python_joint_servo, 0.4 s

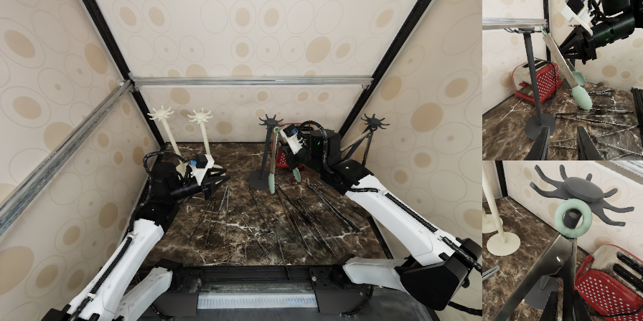R joints 27 78 76 -23 1 -18, 387 -109 339, 81 41 -42, 55 -79 27, 13. L joints -13 56 44 3 50 7, 270 114 330, 44 -89 -9, -90 -44 1, 26. Camera -54 65 795, 64 -2 -77, -1 -100 1
right.servo_j([0.477, 1.369, 1.328, -0.395, 0.010, -0.311])
right.gripper.move(0.013)
left.servo_j([-0.221, 0.984, 0.772, 0.059, 0.879, 0.120])
left.gripper.move(0.026)

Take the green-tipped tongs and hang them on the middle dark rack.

right.servo_j([0.475, 1.383, 1.332, -0.380, 0.009, -0.311])
right.gripper.move(0.000)
